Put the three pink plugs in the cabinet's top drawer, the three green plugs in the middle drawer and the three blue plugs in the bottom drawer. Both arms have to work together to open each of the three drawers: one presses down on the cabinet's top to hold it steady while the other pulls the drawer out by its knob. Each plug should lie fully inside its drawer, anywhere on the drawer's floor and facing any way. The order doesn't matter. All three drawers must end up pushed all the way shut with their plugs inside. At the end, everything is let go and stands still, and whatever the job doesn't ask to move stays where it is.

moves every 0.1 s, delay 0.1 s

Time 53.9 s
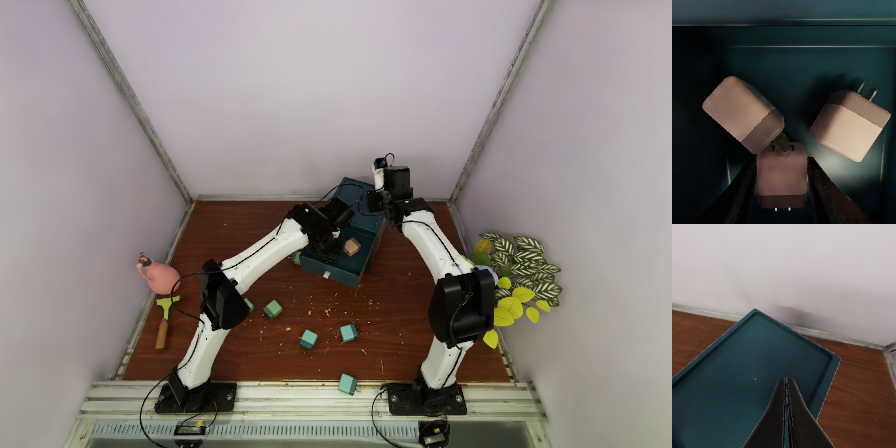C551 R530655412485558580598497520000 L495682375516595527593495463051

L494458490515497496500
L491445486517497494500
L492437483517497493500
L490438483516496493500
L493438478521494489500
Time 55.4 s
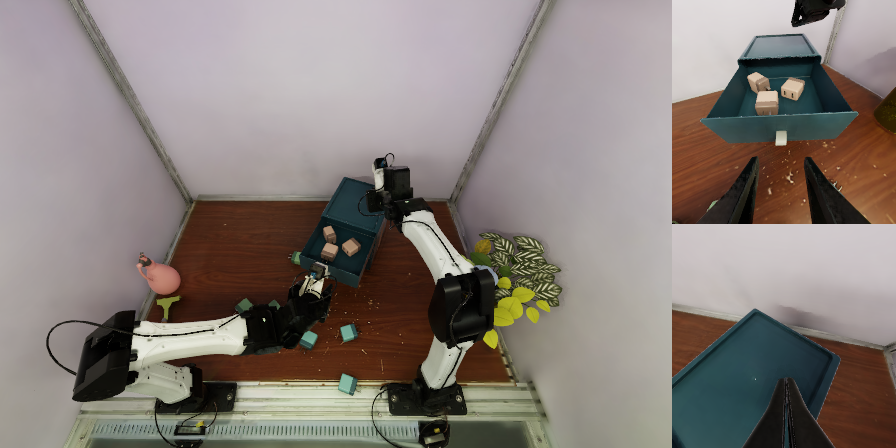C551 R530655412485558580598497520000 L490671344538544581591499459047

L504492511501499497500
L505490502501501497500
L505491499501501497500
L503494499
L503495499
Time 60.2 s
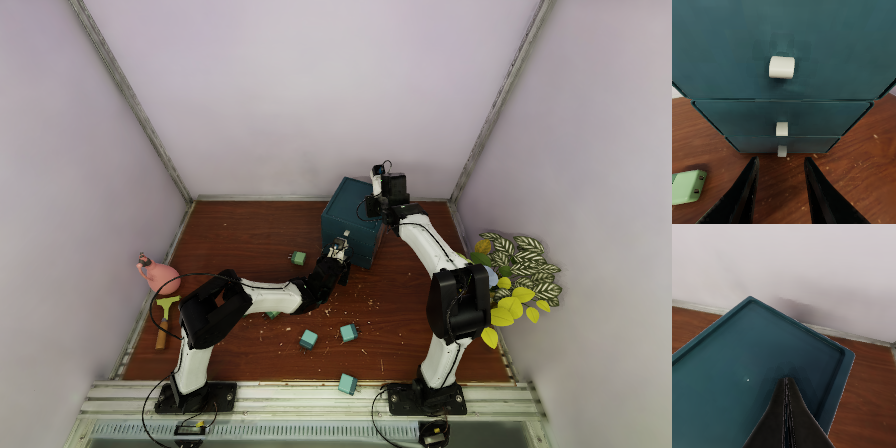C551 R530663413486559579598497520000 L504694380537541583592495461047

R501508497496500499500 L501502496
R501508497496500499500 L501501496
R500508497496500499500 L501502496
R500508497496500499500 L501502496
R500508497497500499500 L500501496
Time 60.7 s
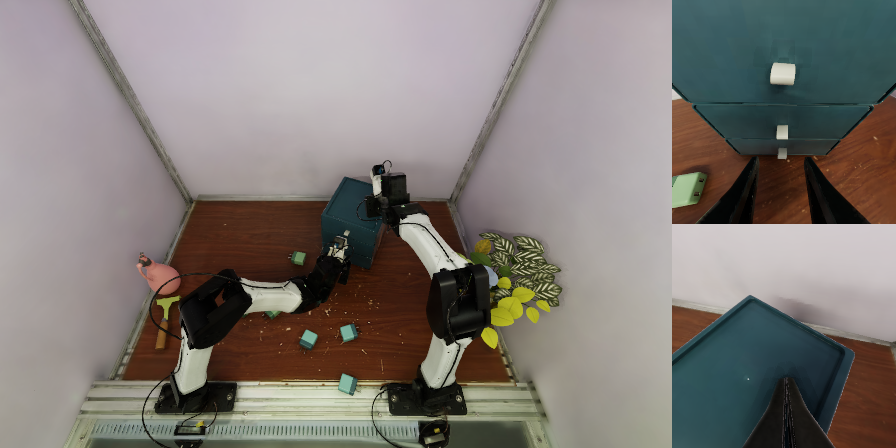C551 R530663413486560579598497520000 L504694381538541583592495461047

R500508498497500499500 L500501497
R500508498497500499500 L500500497
R500508498497500499500 L500500498
R500508498497500499500 L500499498
R500508498497500499500
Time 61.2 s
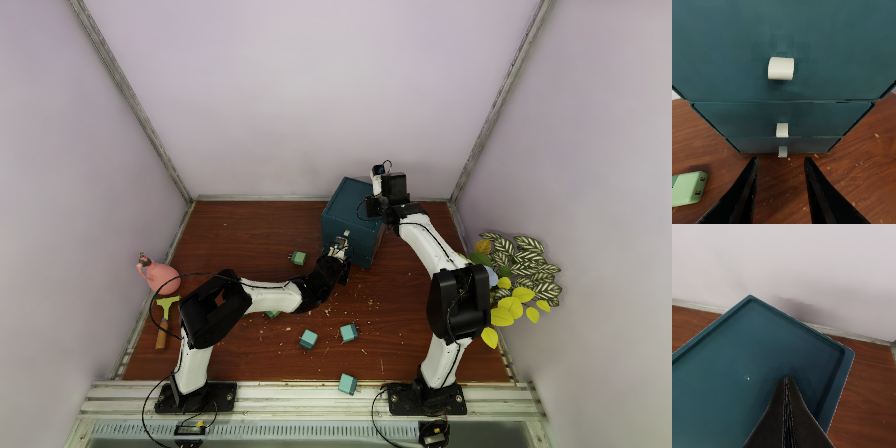C551 R530663413486560579598497520000 L504694380537542583592496460047

R500508498497500499500
R500508498497500499500
R500508498497500499500
R500508498497500499500
R500508498497500499500
R500508498497500499500
R500508498497500499500
R500508498497500499500 L499498500
R500508498497500499500 L499497500
R500508498497500499500 L500497500
R500508498497500499500 L500498500
R500508498497500499500
R500508498497500499500
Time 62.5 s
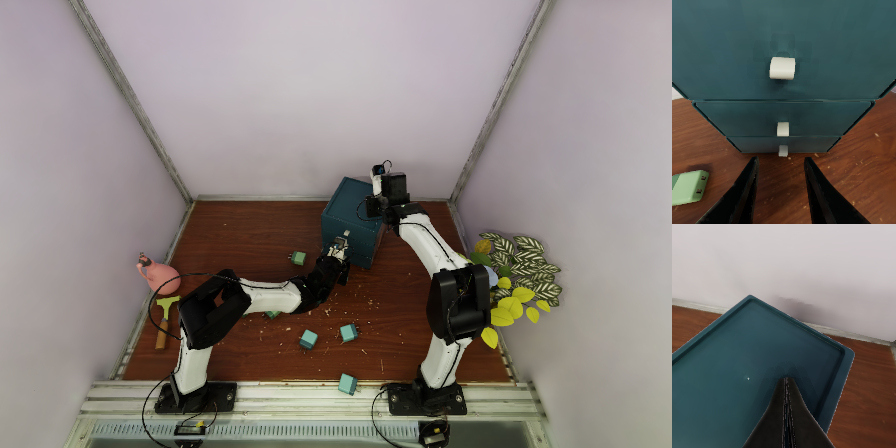C551 R530663413486560579598497520000 L503694380537542583592496460047

R500508498497500499500
R500512499498500500500 L506503511499502501500
R500516500 L511507522498505503500
R500517499 L514506525499504502489
R500517498497500499500 L511510527499502502489
R500517498496500499500 L505516516498500503494
R500517498496500499500 L503515508498499502500
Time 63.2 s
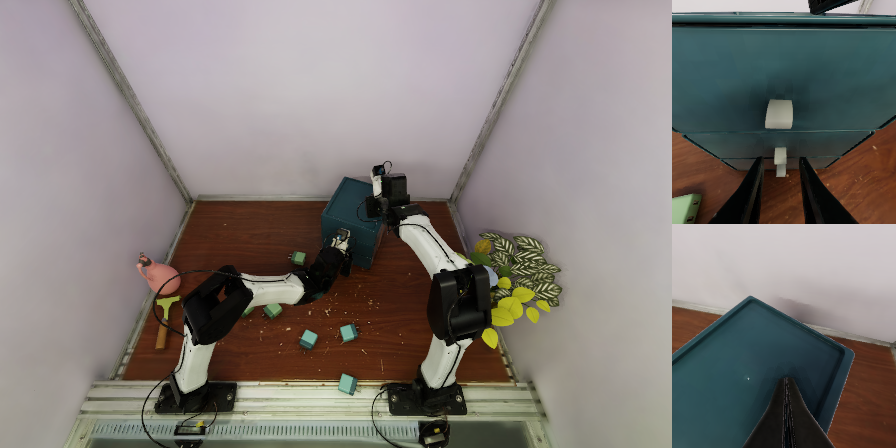C551 R530663413486559580598497520000 L507691386540540583591495459036

R500517498496500499500 L502512505
R500517498496500499500 L503511505
R500517498496500499500 L503511505499499501464
R500517498496500499500 L503511505499499501464
R500517498496500499500 L503511505499499501485
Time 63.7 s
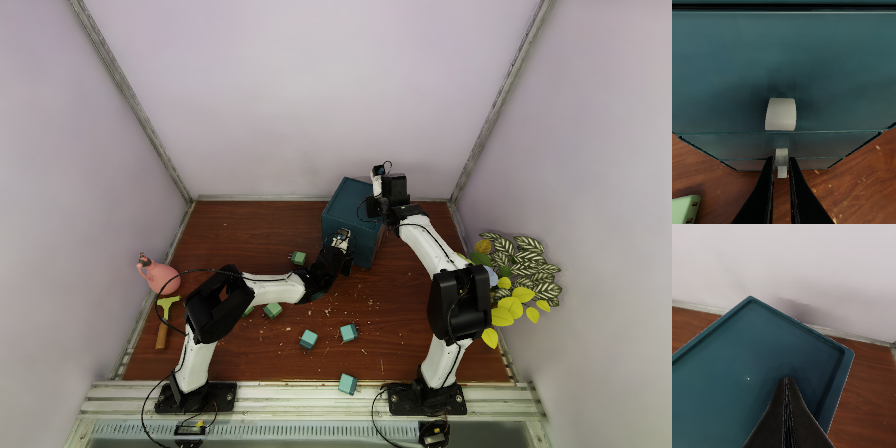C551 R530663413486559580598497520000 L507691387539541582591496459014

R500517498496500499500 L504511504499500501488
R500517498495500499500 L504511504499500501488
R500517498495499499500 L503511503499500501488
R499517497495499499500 L502510503
R499517497495499499500 L502510503
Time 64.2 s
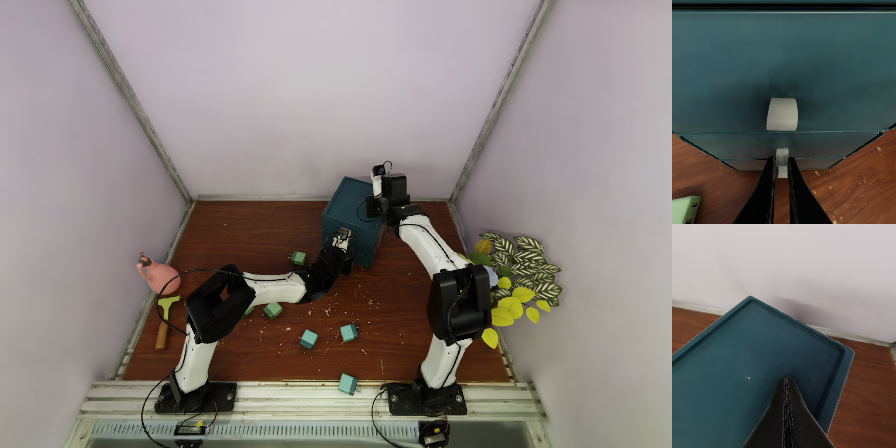C551 R530663413486559580598497519000 L507691387539541583591496459013

R499517497495499499500 L502510503
R499517497495499499500 L502509503499500500490
R499517497495499499500 L499506496500498498490
R499517497495499499500 L495503488501497497490
R499517497495499499500 L487503473501496497490
R499517497495499499500 L478504460500495497490
R499517497495499499500 L473505450499496498490
R499517497495499499500 L472505449498496499490
R500517497495499499500 L472506449498495499490
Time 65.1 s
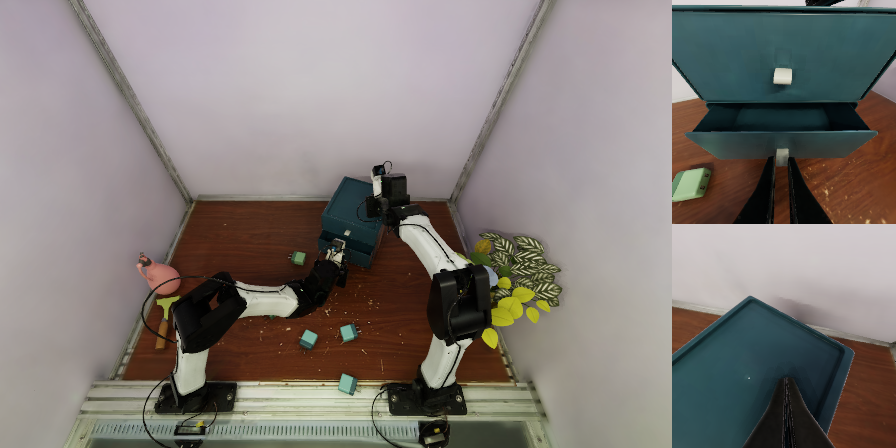C551 R530663413486559580598497519000 L502691375539538584591495460013

R499517497495499499500 L472507450498495499490
R499517497495499499500 L471510450497496501490
R499517497495499499500 L471513451496496503490
R499517497495499499500 L476512462496497503490
R499517497495499499500 L481512471496498503490
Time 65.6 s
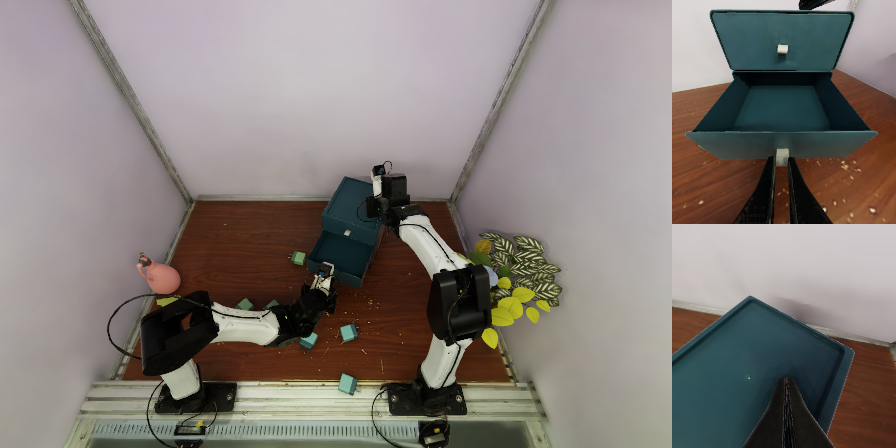C551 R530663413486559580598497519000 L494691356539538584591495460013

R500517497495499499500 L488511484497499503490
R499517497495499499500 L493511491497501503490
R499517497495499499500 L494511494497501503490
R499517497495499499500 L495511494497501503490
R500519496494499499500 L493512495497500503534
R500522494493499499500 L492512495497499504534
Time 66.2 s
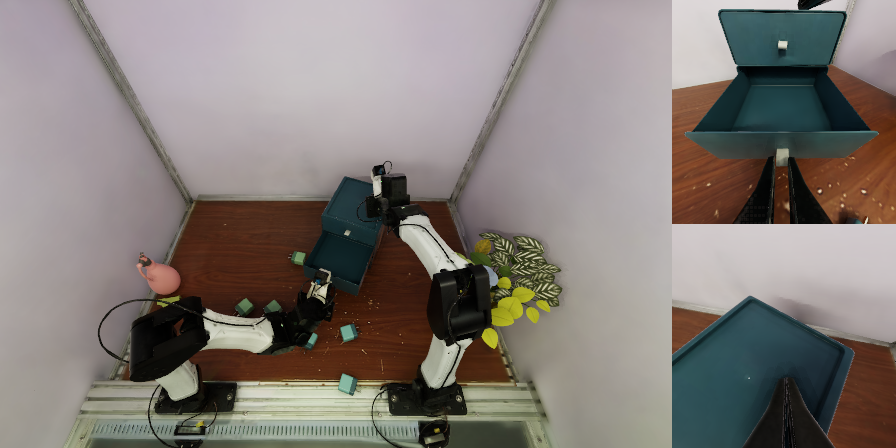C551 R530663413486559580598497519000 L492691352539539584592495460017

R500510491491499498500 L488512481496502505525
R499499488489498498500 L485509467496504505500
R492487478489490497500 L477508458493520507500
R484476470492483498500 L472504459491535508500
R474474453494473498500 L463504476490545508500
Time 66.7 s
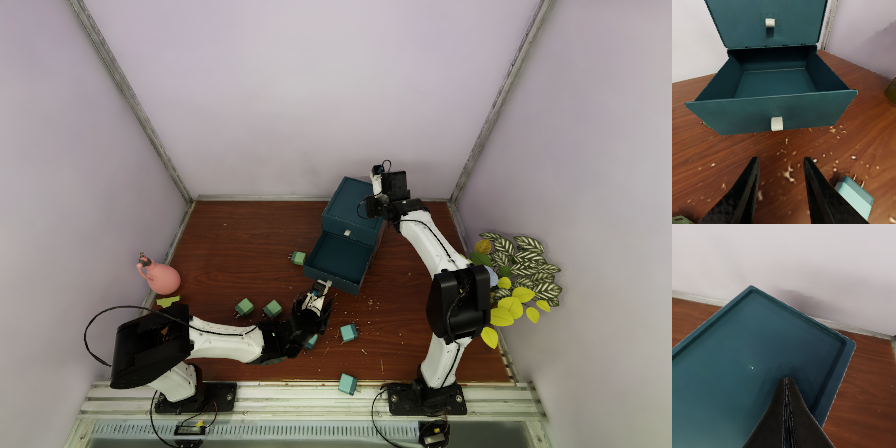C551 R530663410485566573597497522000 L488694343546546576586498450046

R467471437496466499500 L462506488490551508500
R464471428498463499500 L464511500491552509500
R463471427501462500500 L468515502490553510500
R465473433504462500500 L473517506490552511500
R466475437506463500500 L478510511491551508500
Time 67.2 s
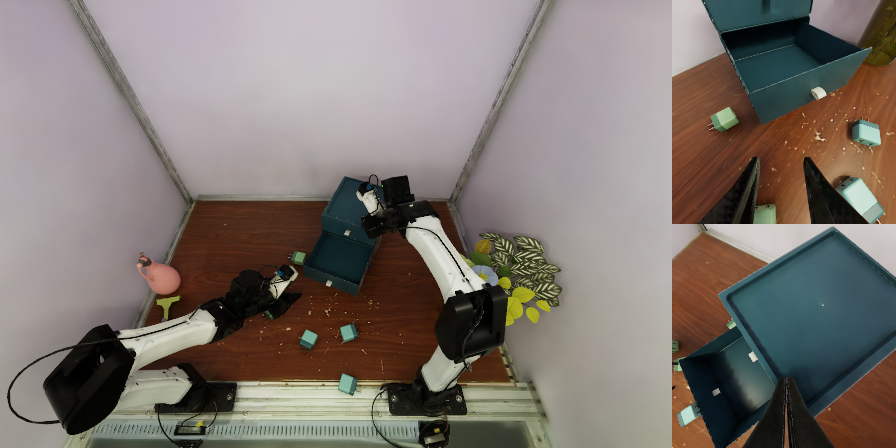C551 R520664384465579550583501556000 L468695352566559546559496420046

R467478441508464500500 L482507515491550508519
R467470448513464503500 L482508516490548508519
R467467454518465505500 L485508517490546509511
R466470457519466506500 L486508516489544509500
R465477459519466506500 L489511520490541511500
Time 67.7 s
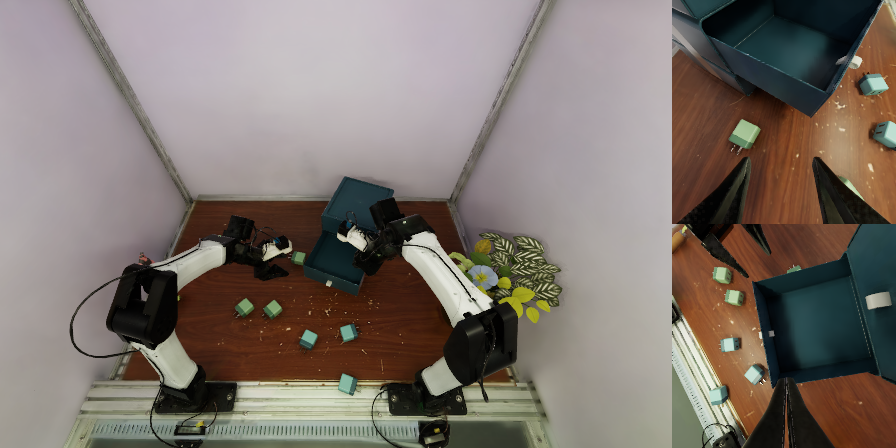C551 R511672353456588517552509585000 L461697375569572507515496401065

R465482463519467506500 L491513525491539513500
R465487468521469505500 L500517525495530511500
R465491473523470505500 L505521521497521509500
R462494476523471507500 L510525502495511504500
R460496479523472509500 L515526495495503500500
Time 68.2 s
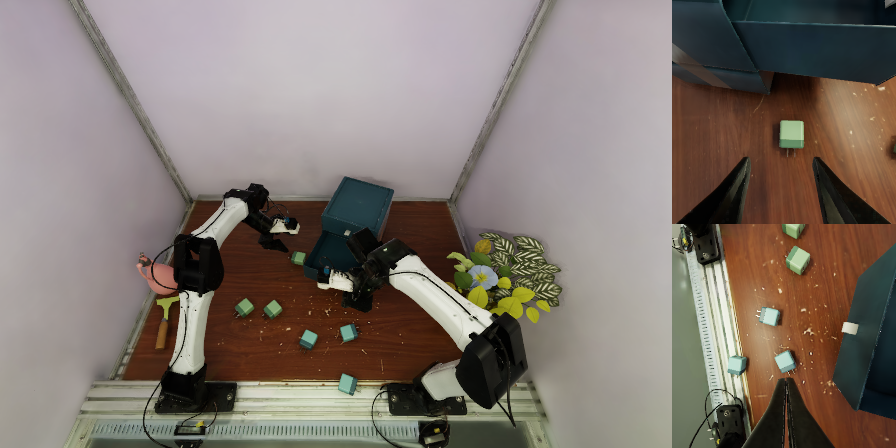C551 R503681326460591495514511598000 L463701398558581490480503402065

R461492487519478511500 L510521484492502499500
R463487494516484514500 L505515484492501499500
R467478511516492516500 L501505488494501499500
R470474520516496517500 L501505488493501499500
R470471525517498518500 L501505487493500499500
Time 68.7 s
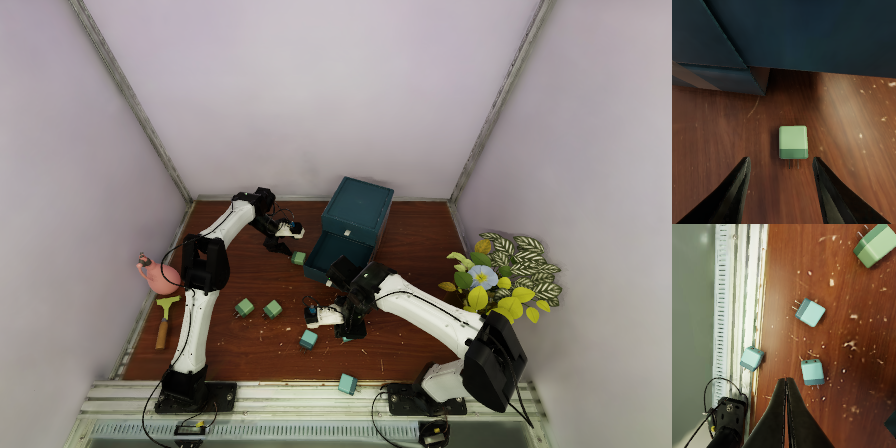C551 R500690311468593484490513599000 L466706397557581487477501403065

R471471526517498518500 L501505487493500499500
R471471526517498518500 L501505487493500499500
R471470526516499518500 L501504488493501499500
R473472525515499517500 L501502489494501499500
R476475522513499514500 L502502491495500498500
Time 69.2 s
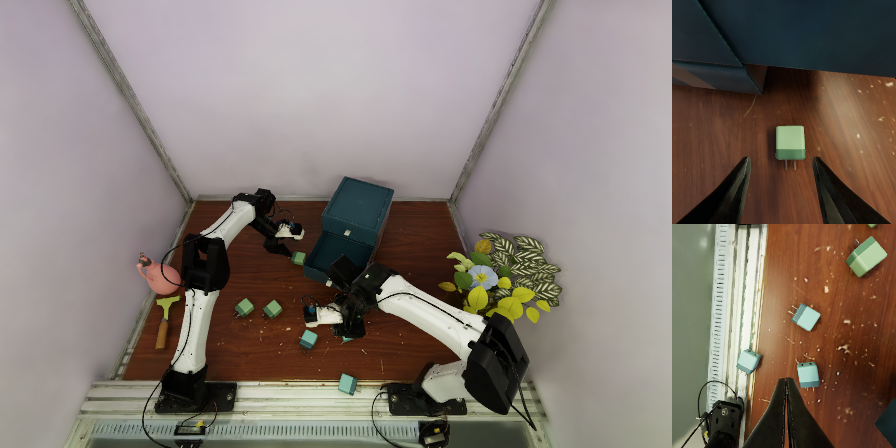C551 R498688312464592488489509599000 L466707395557581485477498403065

R479481518510499511500 L502502494497500498500
R484488514507500508500 L501502496
R489494509504500505500
R493497506503500503500 L501498501
R496498503
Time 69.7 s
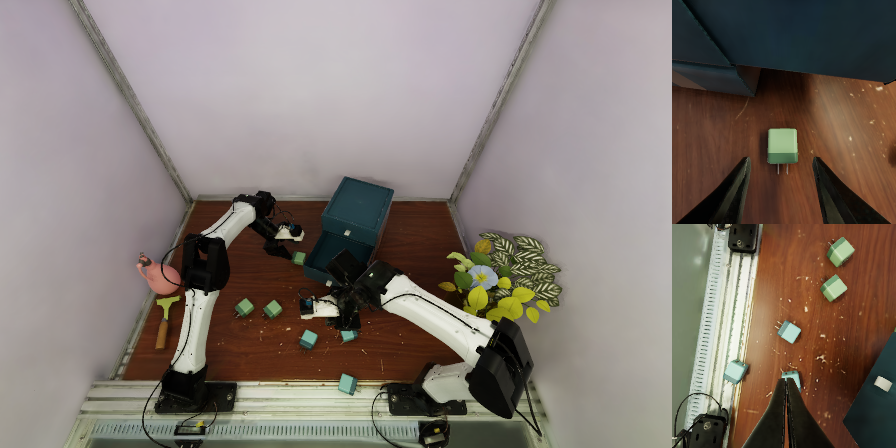C551 R493683317455589496488498599000 L466708393558580482476495403065

R498499501
hold
hold
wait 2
L507507504502499500500
L513514507504498499500
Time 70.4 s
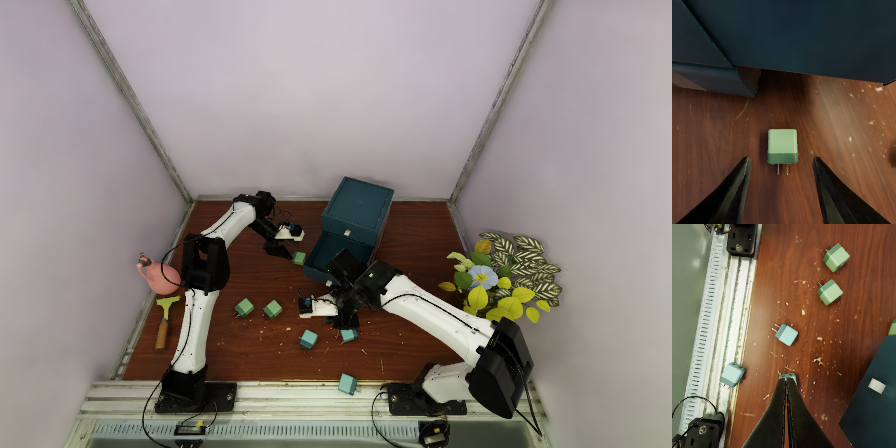C551 R492682317454589497487497599000 L466708393558580482476495403065

L514525504503498499500
L515532501501498500500
L513527500500499500500
L510522501
L503515501
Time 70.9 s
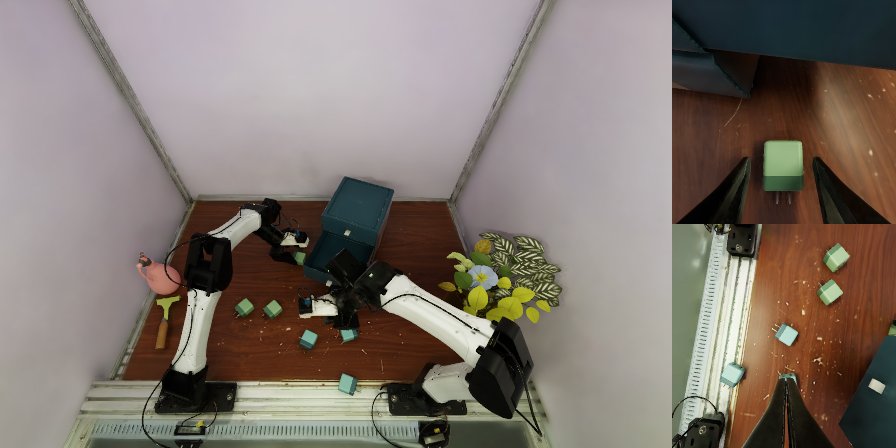C551 R492682317454589497487497599000 L470716393558580483477496403065

L499510499499500501500
L498506500
L499505500
L499505500499500501460
L499505500499500501460
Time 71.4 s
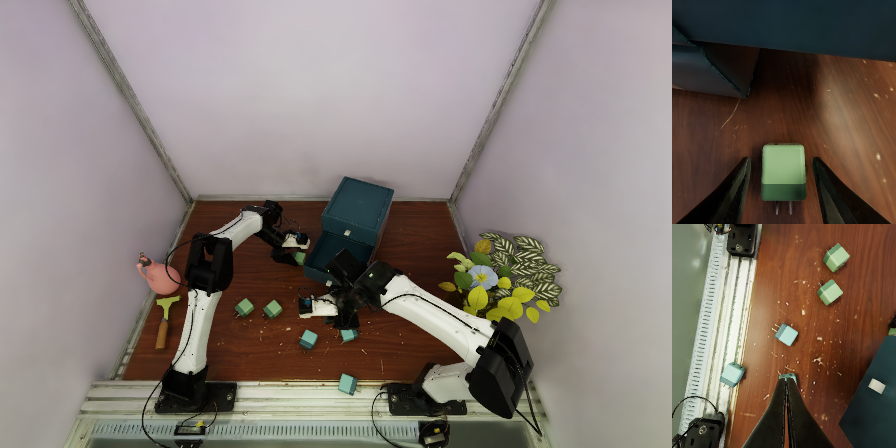C551 R492682317454589497487497599000 L470718393558579483477497403056

L499505500499500501460
L499505500499500501461
L499505500499500501461
L499505500499500501461
L499505500
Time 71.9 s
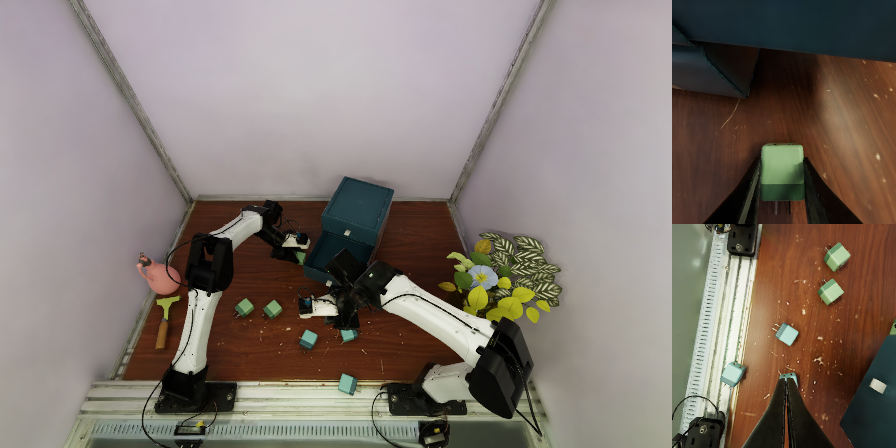C551 R493683317454589497487497599000 L470718393558579483477496403040

L499505500
L499505500
L499504500
L499504498
L498504496498500501490
L492491493497501501490
L486477491496501501490
L484453489496500501490
